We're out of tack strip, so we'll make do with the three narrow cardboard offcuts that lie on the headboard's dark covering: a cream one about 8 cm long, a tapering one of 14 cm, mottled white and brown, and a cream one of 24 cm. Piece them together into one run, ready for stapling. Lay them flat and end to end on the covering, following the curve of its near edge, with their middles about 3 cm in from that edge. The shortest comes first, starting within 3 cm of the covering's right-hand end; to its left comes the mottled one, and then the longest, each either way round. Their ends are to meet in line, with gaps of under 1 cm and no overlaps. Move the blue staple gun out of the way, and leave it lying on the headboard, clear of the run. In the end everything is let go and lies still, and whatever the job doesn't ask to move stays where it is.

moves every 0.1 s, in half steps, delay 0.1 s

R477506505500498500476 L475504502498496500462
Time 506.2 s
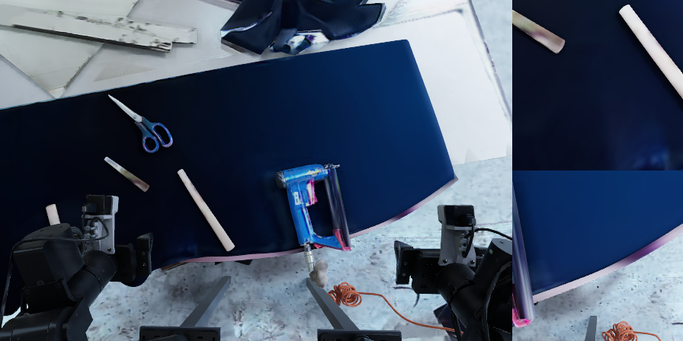C580 R569656243500589545600501498092 L432657248503589545600499495092

R452512511498494500476 L451510505494492501462
R429520516498492500488 L426514507492490501481
R424520521500496500500 L418514510492490501500
R434520522500500498500 L426506509494494499500
R436518525502502498500 L430502508496498499500
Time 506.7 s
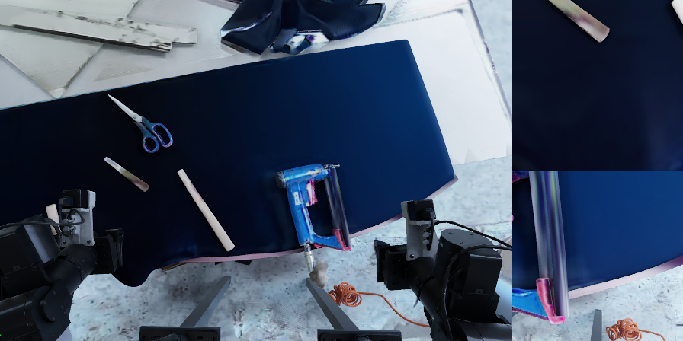C580 R556659244495591542600501508069 L419662249498592539600500506055

R435522529502504498500 L432504508494498497500
R435526529500504498500 L434506506494498497500
R435530531500502500500 L435510504492496497500
R435530531502502500500 L435512502493496495500
R435530531502502498500 L437512503493496495500
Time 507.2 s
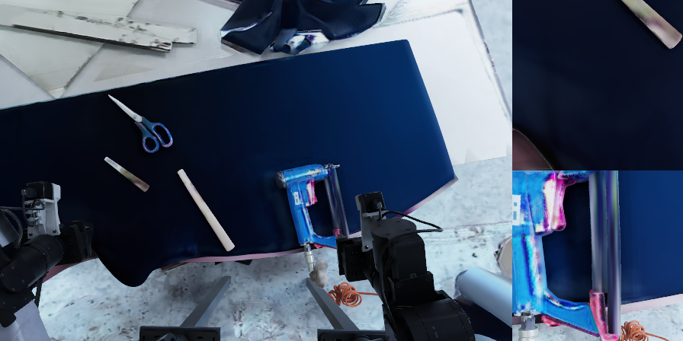C580 R541663247493592540599501515069 L403665251494594534599501515055

R433534530502502498500 L433516502491496495500
R432538532502502498500 L433520502491496495500
R437540529502502498500 L435520500491494495500
R449542527504502499500 L436526498489492494500
R460546522504502501500 L434530498487492494500
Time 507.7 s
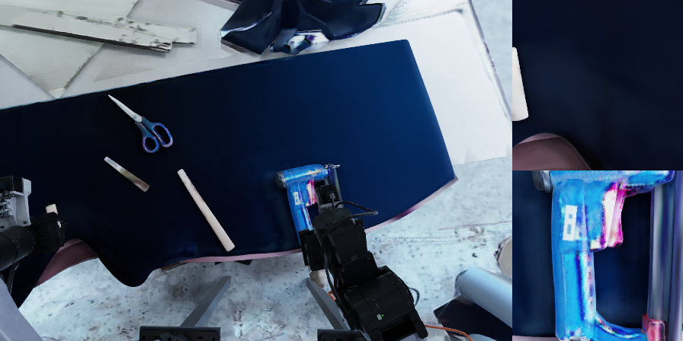C580 R526671251492592537598500520069 L387670253492595529597501522055

R470544522 L436530496486492496500
R475536520504502501500 L436540492484492496500
R479528519 L441544491484490496500
R483522518 L445544490484490496500
R488516514 L461532488488494496500
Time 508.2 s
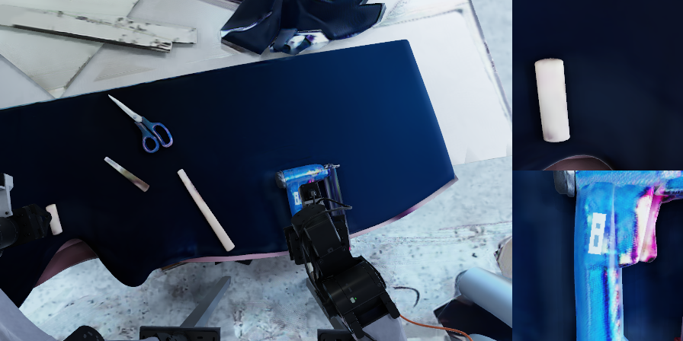C580 R521678252491592537598501522069 L373679256493597523596500530055

R492510511 L473530488488496496500
R497508508 L481526489490496497500
R499508506 L483528491490496497500
R499508506 L483530491490496497500
R499506506 L483528491492496497500
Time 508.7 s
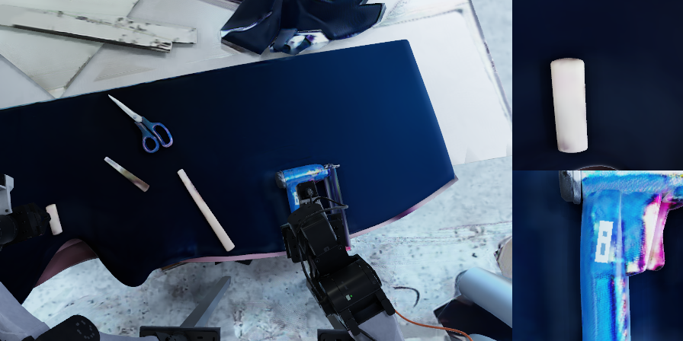C580 R520679253491592538598501521069 L369685255495598517595499532055

R501506504 L485524492492496497500
R501504504 L485524492494496497500
L485526492492496497500
L485526492492496497500
L487526492492496497500
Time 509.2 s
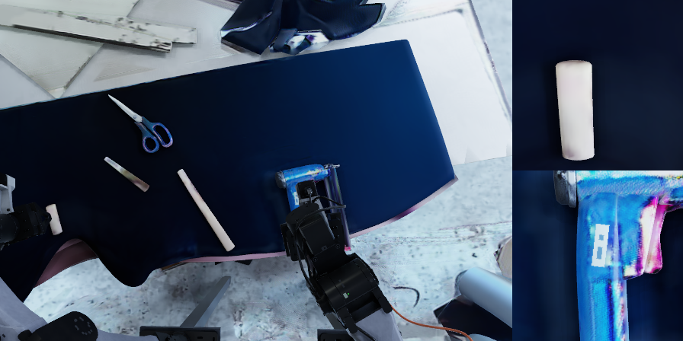C580 R520680254492592539598500520069 L368688255496599515594499533055

L489520492494496497500
L491514491496496497500
L491512491496496497500
L494512489496496497500
L496512489494496497500
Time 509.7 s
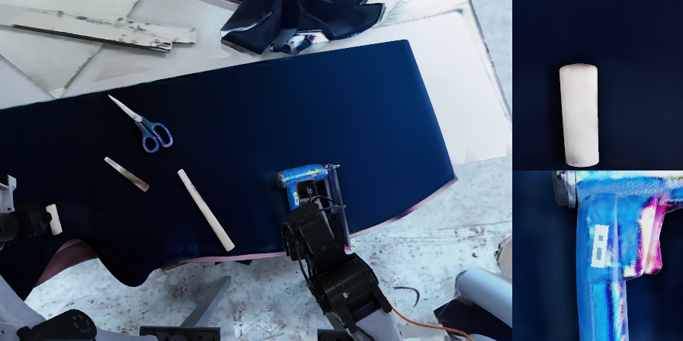C580 R520680254492592539598500520069 L367690255496599515594499533055

L496512489494496497500
L497512491494496497500
L499510492496498497500
L501506494
L503502496
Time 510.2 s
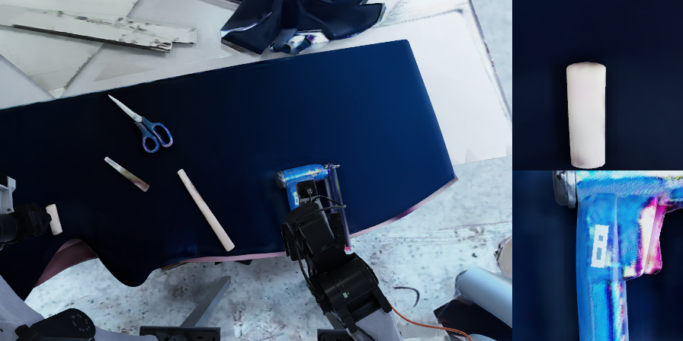C580 R520680254492592539598500520069 L366691255496599513594499534055

L503500496
hold
R499528506 L498522502
R500558512 L493544503
R502582516 L487556508
R501580518 L480550515
R497564522506498503500 L475540518507500507500
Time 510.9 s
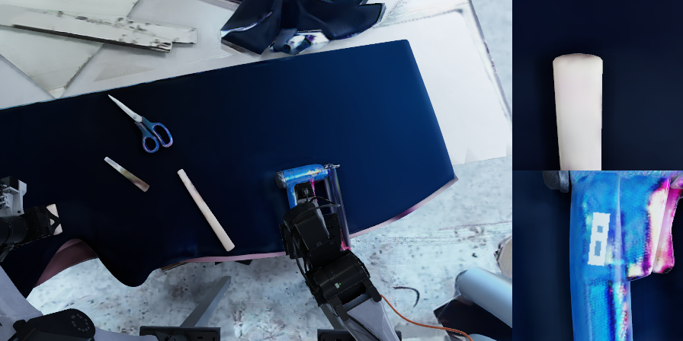C580 R520690253494593536598499520069 L367699253500600510594497535055

R496548524508498503500 L477538519505500505500
R497538522508498503500 L479532517505500505500
R499532518508498503500 L484528514505500505500
R500528514506498503500 L488524510
R502522512 L490518511
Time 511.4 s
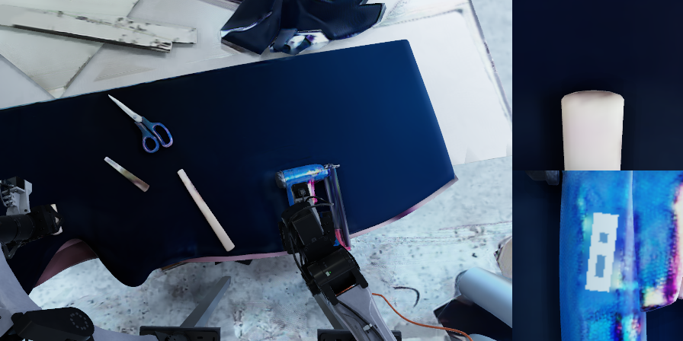C580 R520700255493593537598499520069 L365706254499599511594497535055

R500518510 L490512511505502505500
R503518509 L491510509
R503520507 L493510507
R503520505 L493508509
R503518505 L493506507
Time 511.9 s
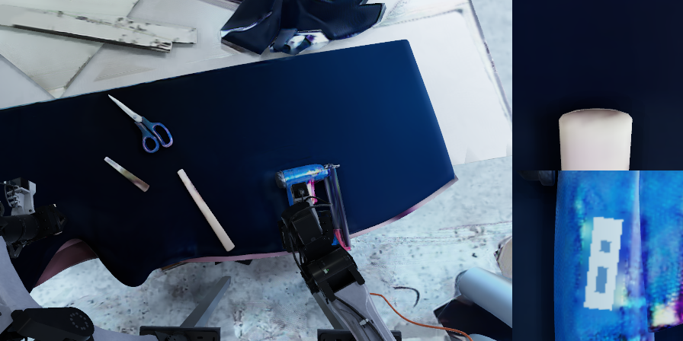C580 R519704256493592539598499520069 L364710254498599511594498535055

R503512505 L493500509
R503506505 L495500507
R504504503 L495500507
R506504501 L495500507
R504504501 L495500507
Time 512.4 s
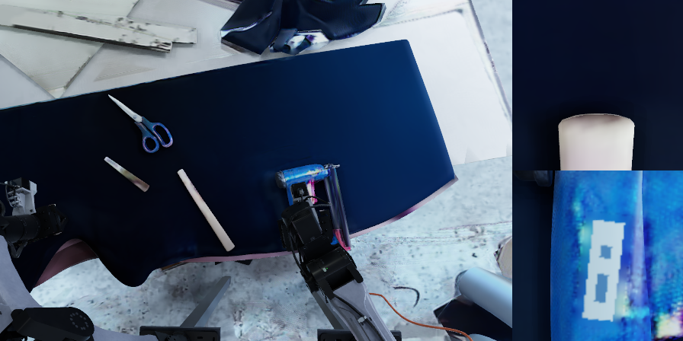C580 R519705256493592539598499520069 L364710254498599511594498535055

L495500507
L495498507
L495498507
L495498507
L495498507
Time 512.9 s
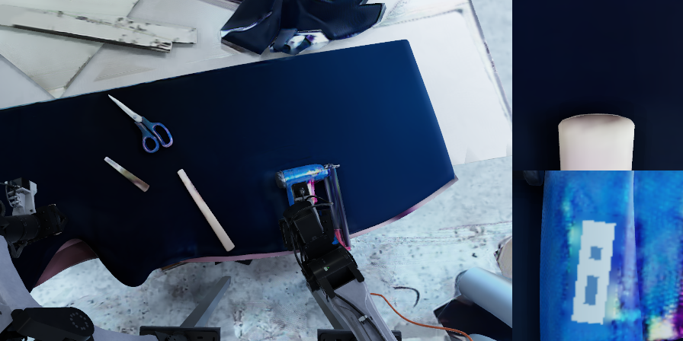C580 R520705257493592539598499521069 L364710254498599511594498535055

L495498505
L493498507
L493498505
R500500500500502500460 L493498507502500502460
R500500500500502500460 L493498505502500502460
R500500500500502500460 L497500504500500500466
R500500500500500500460 L504500499498500498477
R500500498500500500460 L505502495496500497477
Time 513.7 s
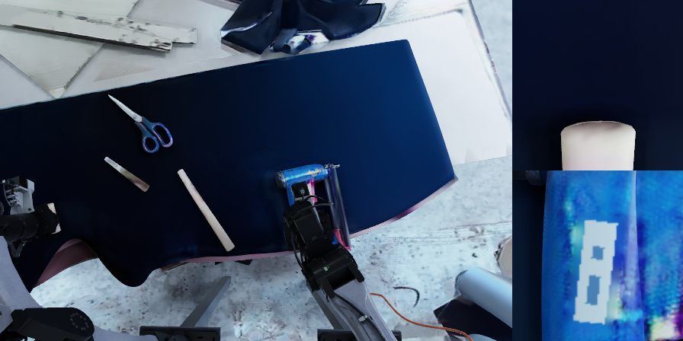C580 R520705257493592539598499521041 L363710256496599514594499535024

R500500498500500500460 L505500495496500497477
R500466500 L505456495
R500430500 L504412499
R500408500 L532404501
R500388502 L567422498
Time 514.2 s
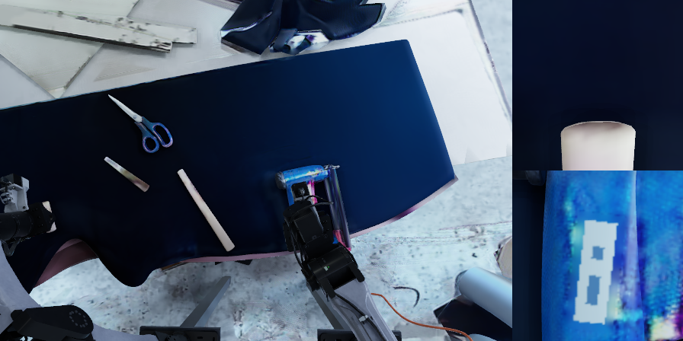C580 R520705255493593536598499521041 L361704257495599515594500535024

R498374514512502502490 L599450489493500493490
R494372554521502505490 L616448495497500495490
R491370590531504507490 L613442499
R490386594537504508490 L578446495
R493388600539502508490 L571452497504496503490
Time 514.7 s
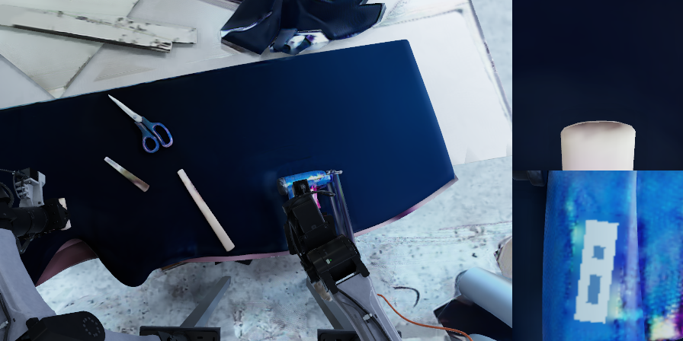C580 R520697255495597524598500520041 L379698258499599511595498532024

R496396580538500506490 L549462495504494503490
R493396598538500506490 L568468494
R493396614540498506490 L585462501504496503490
R492398604540498506490 L566460502505498505490
R494398610542498506490 L568456506507496505490
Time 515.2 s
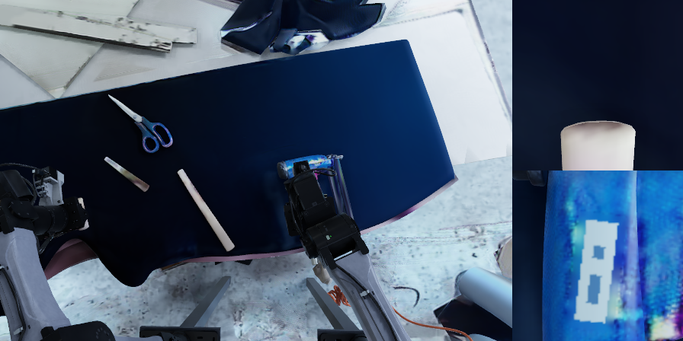C580 R521695263495597524598500520041 L389698258500600509594497533024

R495398588542498506490 L546462501507494505490
R492398604542498506490 L561468497505494505490
R492398618544498507490 L578466504507496505490
R492396608544498507490 L562466503507496505490
R493396614545498507490 L566464506509496505490
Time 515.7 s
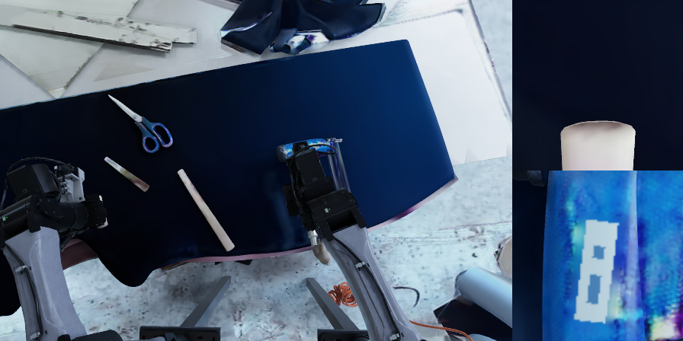C580 R521696273495597524598500520041 L401697259501600508595497532024

R495394590544498507490 L542466500509494505490
R494394608545498507490 L557470498507494505490
R494396618545498507490 L574468505509496505490
R494394606545500507490 L560468503509496505490
R495394613545500507490 L564468504509494505490
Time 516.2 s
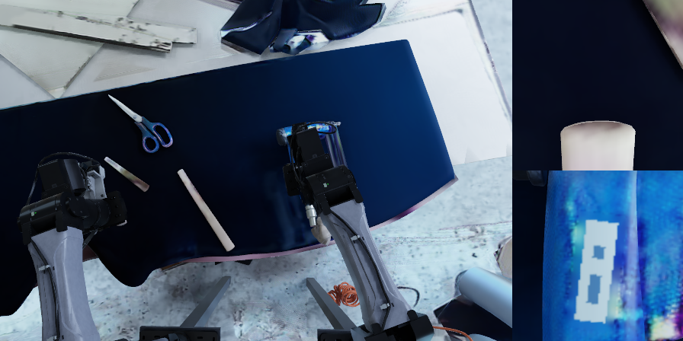C580 R520697284495597525598500520041 L413696260500600507595497532024

R497390589544498507490 L540468502511492506490
R494392606545498507490 L554472502509492505490
R497396617548498505490 L572472505510494503490
R496394605546498505490 L558472503510496503490
R498396609546498505490 L564472502510494503490
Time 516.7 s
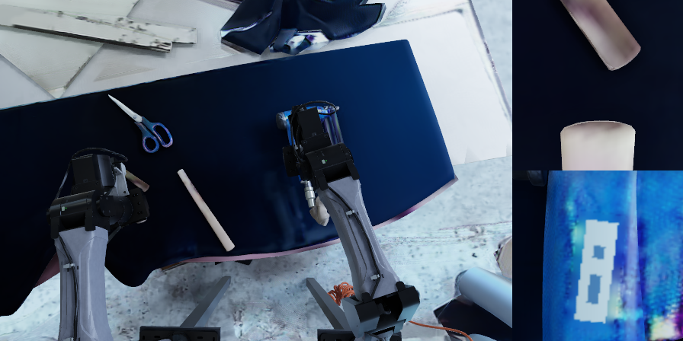C580 R520700295494596526598501520041 L424696262500600507595498532024

R499390587544498505490 L540472500512492504490
R496398592545498507490 L555472500512494504490
R498414595544498507490 L572472503512496504490
R496428605544498505490 L586472505512496502490
R498428595542498504490 L564472504512494502490
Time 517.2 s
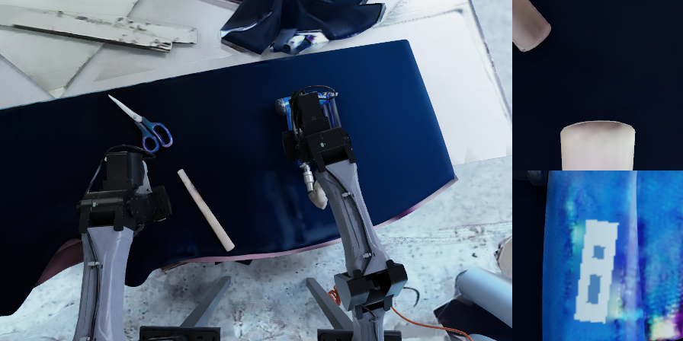C580 R520702305494595529598500520041 L436696263499600507595499531024

R499436571538500504490 L560474505510492501490
R500444551534500503490 L566476506510492501490
R501454547532500503490 L581478510510492501490
R502450541530500502490 L567478510510494501490
R504450529524500502490 L564480516510492501490
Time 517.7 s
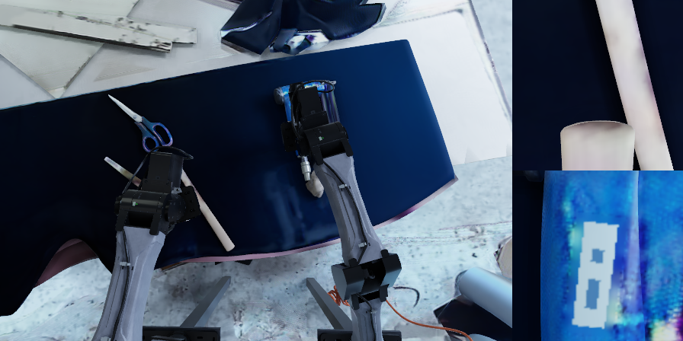C580 R520705311492594534598500521041 L451696263499600508595498530024

R505462523520500501490 L566486520510492501490
R508472517516500500490 L580490522508492501490
R506472517516500500490 L566488516508494501490
R506478513512500500490 L566488518508494501490
R507484509510500500490 L568490518508492501490
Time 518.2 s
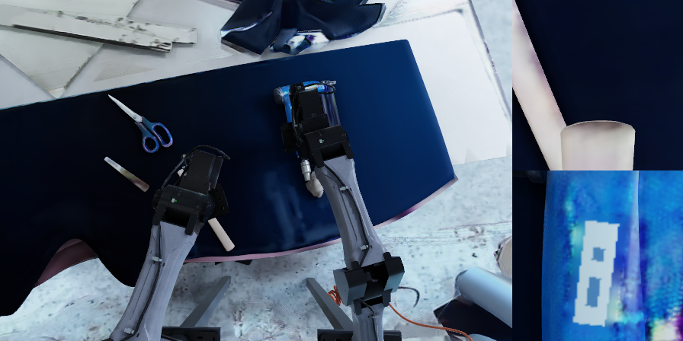C580 R520705311492593537598500521041 L465697264499600508595498530024

R509492505506500499490 L584494521508494501490
R509492505506500499490 L567494512506496501490
R508494503 L561502511506494501490
R510496501502500498490 L556506515508492501490
R510498500 L558510519508492501490
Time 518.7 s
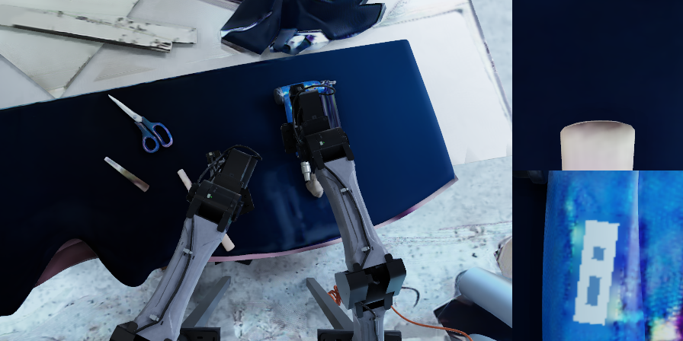C580 R520705311491592538598500521041 L478700266499600508595499531024

R508500499 L560510515508496499490
R508500499 L542498516510496500490
R510500500 L522498515510494500490
R510500500 L512500516510494500490
R508500499 L510508514510496500490
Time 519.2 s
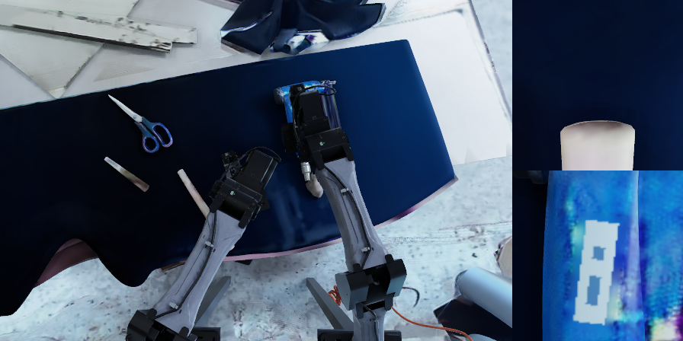C580 R520705311491592538598500521041 L485704267499600509595498532024

R510498500 L507514507508498501490
R508498499 L504520503
R508500499 L504512501
R508500499 L506510503
R508500499 L506512501
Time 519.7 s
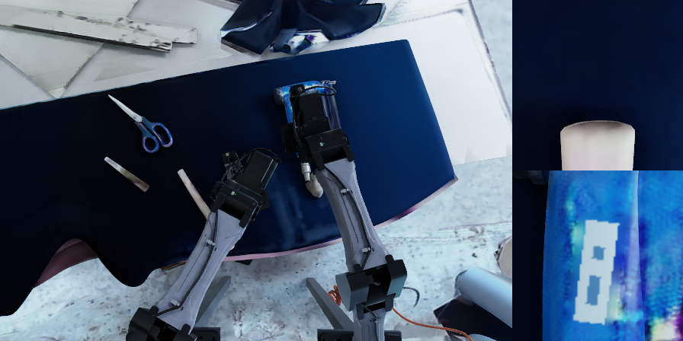C580 R520705311491592539598500521041 L486707268499600510595498533024

R508500499 L504514499
R508500499 L502512498
R508500499 L504506499
R506498499 L504502499
R506500499 L504502499
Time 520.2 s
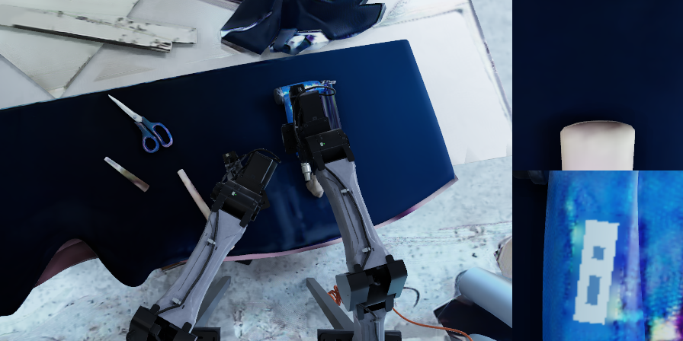C580 R520705311491592539598500522041 L486709268499599510594497533024

R506500499 L504502499
R506500499 L504502499
R504498499 L504502499
R504500499 L504502499
R504500499 L504502499
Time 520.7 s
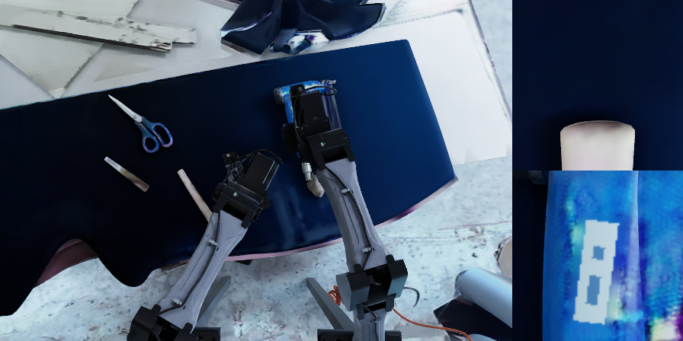C580 R520705311491592539597500522041 L486709268497599511594499533024

R504500499 L502502498
R504500499 L502502498
R504500499 L504502499
R504500499 L504502499
R504500499 L504502499
R504500499498502498528 L504502499500500498526
R504500499498502498528 L502502498498500498526
R504500499498502498524 L504502499498500498522
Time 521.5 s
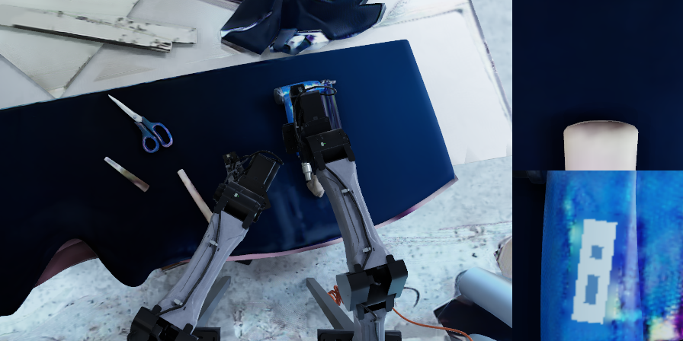C580 R521705311493592538598499521055 L485709268496599512594500533038

R482496499 L510504500499502494500
R476496498 L510504500499502494500
R478496499 L508504499
R480458501505496505500 L508458499
R484420502509498505500 L508414499
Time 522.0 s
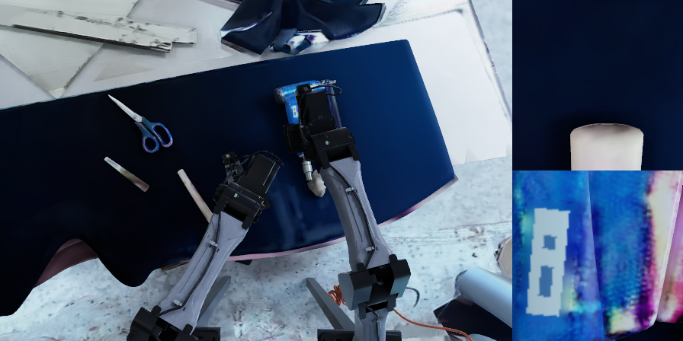C580 R524705310494592538598498520068 L485709268495599513594500534049

R483400504513498506500 L481406505504494499500
R484402502513498506500 L445412506508488503500
R485418494507496505500 L410438495505482509500
R469436475501496504500 L387440499512478512500
R453458461495494503500 L376438504520474515500
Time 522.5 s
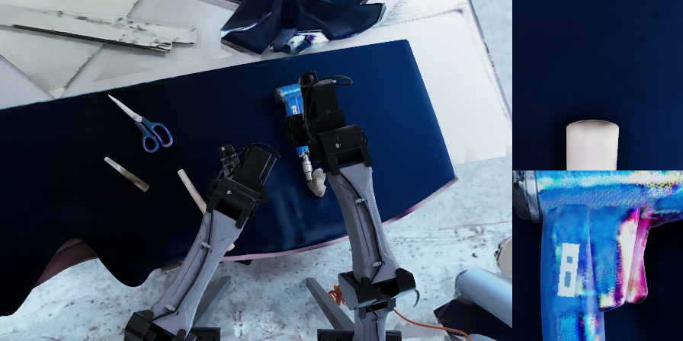C580 R524686312493588546598498519068 L483701271498599516593496537049

R442486445488492502500 L377438508524474518500
R450494454490494502500 L409444513522482513500
R452488456491496503486 L410448519524480514500
R453480452493498503486 L404452520526478516500
R446476443493496503493 L390450522530474519500
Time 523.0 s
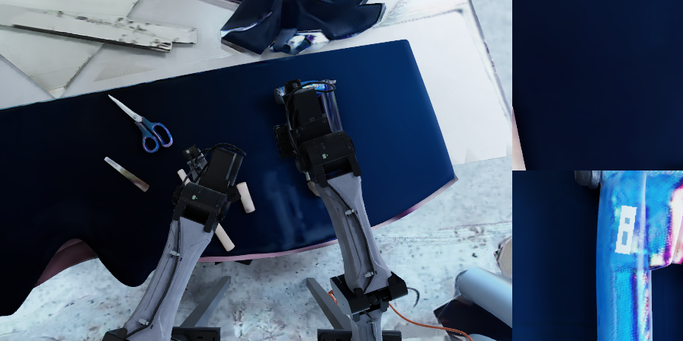C580 R516684304493592540597497524058 L466699272489597521588500548049

R452474454497496504500 L408446519526480516500
R451472450497496504500 L408444521528480516500
R454472445495498503500 L403446524528478518500
R449476434493498503500 L388448522529474521500
R458480445493498503500 L406448518526480518500
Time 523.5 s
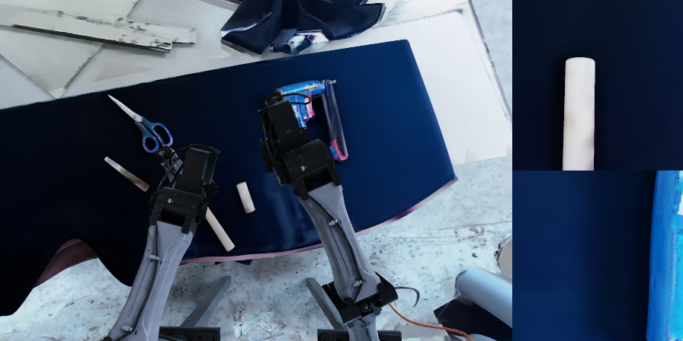C580 R507684295494594535596496527055 L452698275479594527581501559049

R458482443493498503500 L406446518525480520500
R458484443493500503500 L404444522527478522500
R453486436491500503500 L388446522529474525500
R458484445493498503500 L405446514523480522500
R458490443493498503500 L405444516525480522500
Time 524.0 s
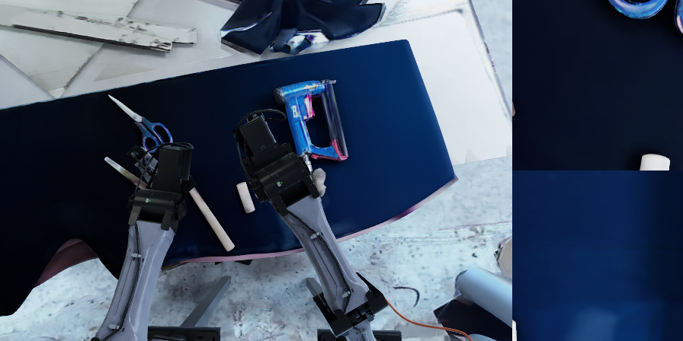C580 R499685286495596529595496530055 L437698279468589532572501569049

R460494441491498503500 L402440518525480524500
R457496437492498501500 L392444518524478526500
R461492448493498503500 L405444514520480525500
R468500455 L415448512519486523500
R479504463 L426454509513490520500
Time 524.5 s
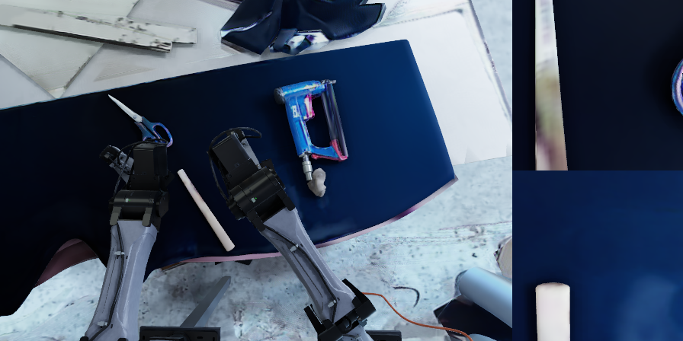C580 R490687276496597523594495534055 L423697282457583535563500578049

R482506469499502504500 L428458507511492518500
R472496484505502509500 L432458506510492516500
R467490493508502511500 L441460505508494515500
R471490494508502511500 L447464502506496515500
R475488494506502511500 L451466503506496515500
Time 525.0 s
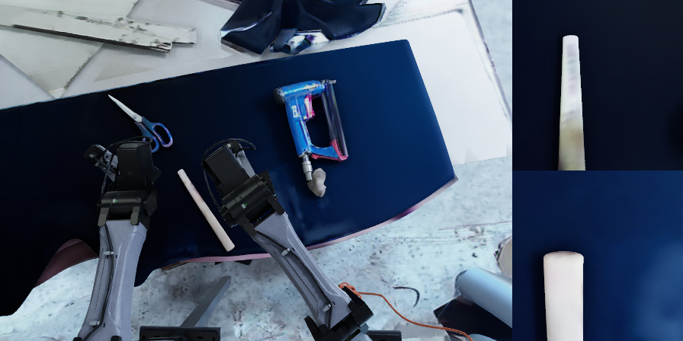C580 R490692271500598518594494534055 L416696284453580537560499580049

R477486494506500511500 L451468503504496515500
R475486494506500511500 L451470501504494515500
R475490492507500509500 L449472500502494512500
R477486492507500509500 L456474499502494512500
R479482495506500511500 L462474500502496512500
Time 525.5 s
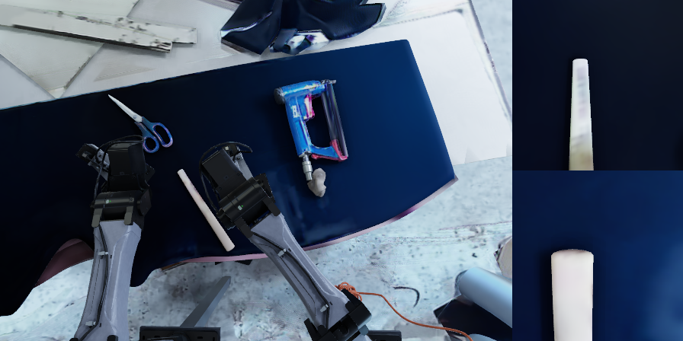C580 R489694270500598517594494534055 L412695284452579538560498580049

R482478499508502511500 L470474500502496512500
R484478500508502511500 L472476500502496512500
R484478500506502511500 L470476498500496512500
R484480500506502511500 L472476498500496510500
R484482500507500509500 L474478498500498510500
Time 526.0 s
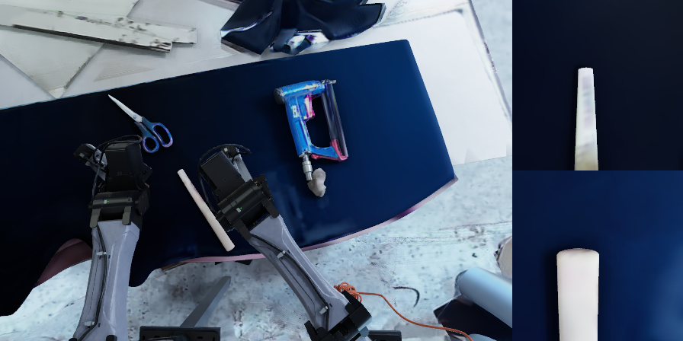C580 R488693270499598519594494534055 L410694284450578538559499580049

R486488498503500507500 L482480501501498506500
R490496499 L491482503
R494502499 L497484506
R496502499 L499486504
R496502499 L500492502
